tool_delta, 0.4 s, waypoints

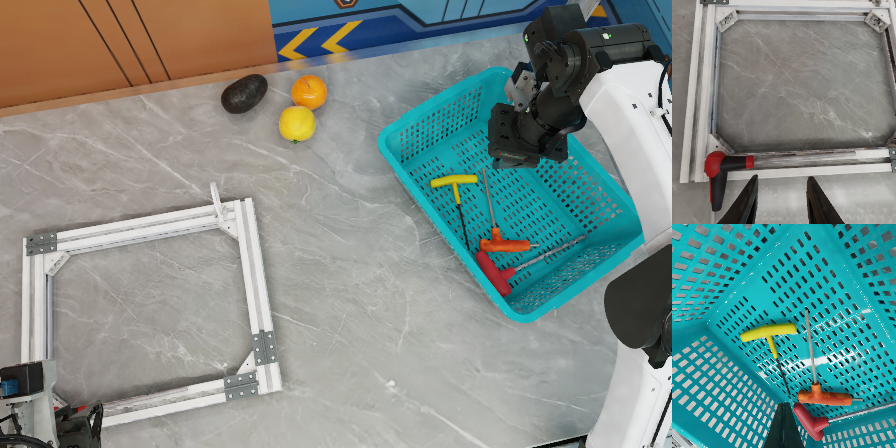R 243 654 341, -18 98 2, 98 18 -13, 0. L -303 646 -4, -4 80 60, 99 -5 13, 35. Camera 774, 1 94 35, 100 -1 0

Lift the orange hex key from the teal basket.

R488509506499500505536 L500500500500500500501
